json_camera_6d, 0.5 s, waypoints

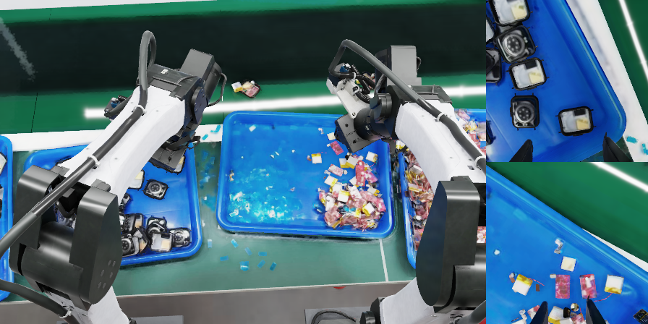R 196 -58 840, -22 7 97, 86 -45 23, 27. L -147 -21 812, -32 25 91, 37 -86 36, 52. Camera 828, -2 -38 -92
{"right": {"position": [0.196, -0.058, 0.840], "rotation": [-0.453, -0.890, -0.039, 0.864, -0.450, 0.228], "gripper": 0.027}, "left": {"position": [-0.147, -0.021, 0.812], "rotation": [-0.874, -0.452, -0.179, 0.368, -0.855, 0.364], "gripper": 0.052}}

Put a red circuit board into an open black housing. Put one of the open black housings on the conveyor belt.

{"right": {"position": [0.192, -0.051, 0.851], "rotation": [-0.462, -0.886, -0.020, 0.862, -0.455, 0.221], "gripper": 0.027}, "left": {"position": [-0.140, -0.014, 0.842], "rotation": [-0.933, -0.306, -0.191, 0.217, -0.900, 0.379], "gripper": 0.052}}
